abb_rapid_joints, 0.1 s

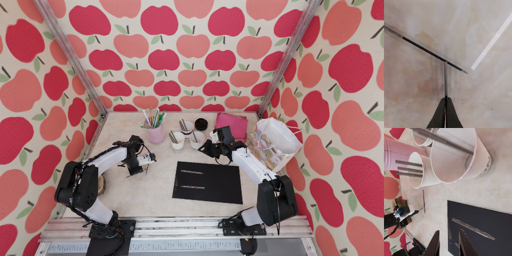R joints 17 84 59 -28 -30 40, 334 -117 143, 35 62 -70, -9 -73 -68, 22. L joints -14 95 58 -52 1 47, 269 235 32, 2 -2 -100, -88 -47 -1, 2. Camera -114 -48 890, 63 -2 -78, -1 -100 1
T_ROB_R: MoveAbsJ [17.0,84.2,59.0,-28.0,-29.6,40.0], vmax, fine, tool0;
T_ROB_R: g_MoveTo 22.2;
T_ROB_L: MoveAbsJ [-14.3,94.7,57.9,-52.1,1.3,47.1], vmax, fine, tool0;
T_ROB_L: g_MoveTo 2.0;

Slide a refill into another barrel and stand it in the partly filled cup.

T_ROB_R: MoveAbsJ [27.0,79.4,55.8,-46.0,-18.8,76.3], vmax, fine, tool0;
T_ROB_R: g_MoveTo 25.0;
T_ROB_L: MoveAbsJ [-12.1,89.7,52.6,-52.8,4.7,83.8], vmax, fine, tool0;
T_ROB_L: g_MoveTo 0.0;
